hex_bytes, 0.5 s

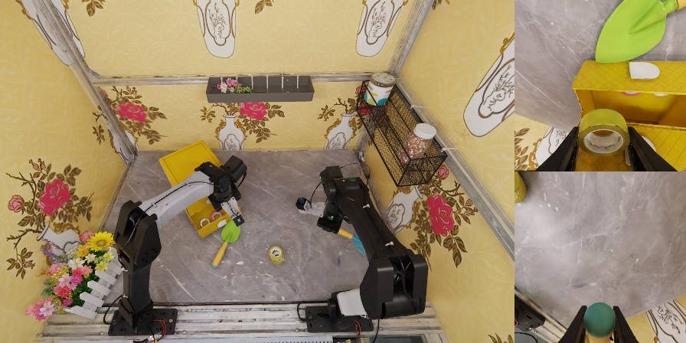R 226 741 386, 4 99 10, 45 -11 88, 24. L -127 760 495, -3 95 30, -86 13 -50, 48. Camera 885, -1 76 65, 100 2 0

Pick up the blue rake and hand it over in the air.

9D379265A7E88C1A8BDC880080080080080080083F
